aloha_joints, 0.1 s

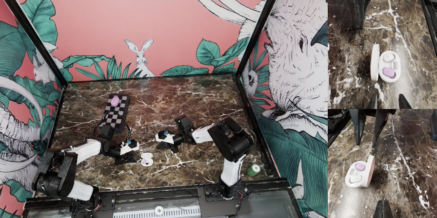R joints 30 104 41 9 -55 -45, 228 -8 49, -13 87 -47, 99 11 -6, 0. L joints -15 85 33 -27 48 62, 182 117 52, -11 -75 -65, -98 -2 18, 27. Camera -166 -9 986, 56 -4 -83, -7 -100 -1
[-0.270, 1.477, 0.574, -0.475, 0.841, 1.083, 0.29, 0.525, 1.812, 0.708, 0.159, -0.963, -0.784, 0.00]

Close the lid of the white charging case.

[-0.223, 1.513, 0.484, -0.269, 0.988, 1.146, 0.29, 0.551, 1.866, 0.656, 0.409, -1.017, -0.701, 0.00]
